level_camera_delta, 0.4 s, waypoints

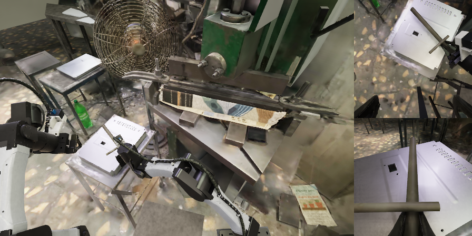R -286 779 507, -59 41 69, 76 0 65, 18. L -410 554 378, -1 88 48, 100 0 1, 93. Camera 863, -1 73 68, 100 1 0

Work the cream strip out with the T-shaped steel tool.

R633428449497491495482 L500500500
